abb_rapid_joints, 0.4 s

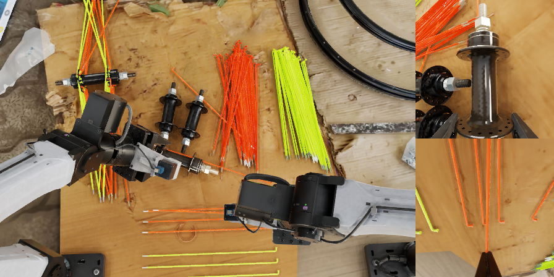R joints 74 96 61 -56 6 -11, 93 -94 55, 10 -3 -99, 99 -8 10, 2. L joints -28 85 35 -12 29 84, 230 148 34, 13 -61 -78, -85 34 -41, 56. Camera 4 54 802, 32 -1 -95, -3 -100 0
T_ROB_R: MoveAbsJ [74.2,95.9,61.1,-55.6,6.3,-11.4], vmax, fine, tool0;
T_ROB_R: g_MoveTo 1.8;
T_ROB_L: MoveAbsJ [-27.8,85.4,35.0,-12.4,29.1,83.8], vmax, fine, tool0;
T_ROB_L: g_MoveTo 55.6;

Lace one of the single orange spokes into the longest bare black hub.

T_ROB_R: MoveAbsJ [90.5,95.6,64.2,-66.6,17.1,23.4], vmax, fine, tool0;
T_ROB_R: g_MoveTo 0.0;
T_ROB_L: g_MoveTo 45.2;
